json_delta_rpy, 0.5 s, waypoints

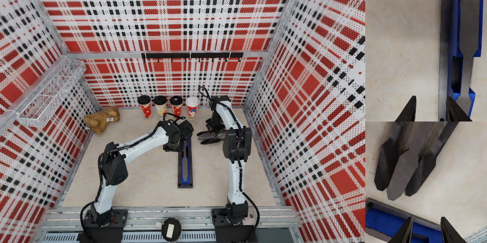R 413 -252 119, -10 2 -100, -81 -59 7, 37. L 309 -18 131, 28 5 -96, -3 -100 -6, 38. Camera -131 -67 883, 64 0 -76, -1 -100 -1

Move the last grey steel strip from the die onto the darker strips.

{"right": {"position": {"x": -66.9, "y": 110.2, "z": 19.3}, "rotation": {"roll": -0.1, "pitch": -4.0, "yaw": 36.5}, "grip": 0.41}, "left": {"position": {"x": -8.5, "y": 115.2, "z": 18.7}, "rotation": {"roll": -3.0, "pitch": -0.2, "yaw": -6.6}, "grip": 0.42}}
